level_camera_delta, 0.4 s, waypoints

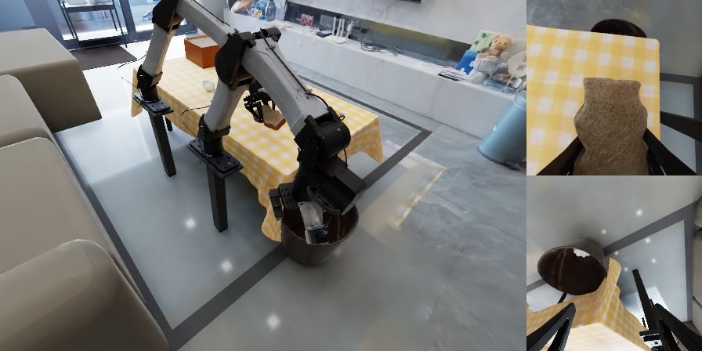R 108 490 394, -4 99 15, -97 0 -23, 94. L 38 466 813, 40 83 -39, -66 -3 -75, 62. Camera 553, 4 68 73, 100 -5 0

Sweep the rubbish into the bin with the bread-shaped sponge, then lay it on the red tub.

R500500500500500500501 L457470550497497493486
